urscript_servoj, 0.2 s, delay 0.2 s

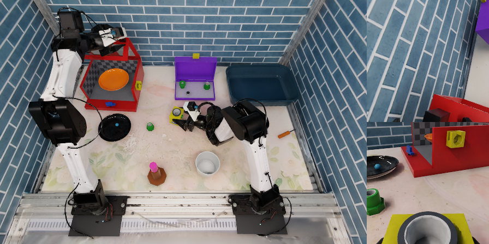R joints 26 134 51 76 -42 -5, 391 7 47, 37 92 -9, 93 -37 1, 64. L joints 5 121 126 -34 41 72, 578 237 321, 70 -61 -38, -63 -27 -73, 50. Camera -118 -8 833, 51 -1 -86, -1 -100 1
servoj([0.4534, 2.3315, 0.8850, 1.3332, -0.7393, -0.0936]) # right
rq_move(80) # right
servoj([0.0878, 2.1155, 2.1926, -0.5877, 0.7173, 1.2516]) # left
rq_move(117) # left

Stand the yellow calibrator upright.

rq_move(193) # right
servoj([0.0868, 2.1199, 2.2006, -0.5783, 0.7260, 1.2473]) # left
rq_move(114) # left
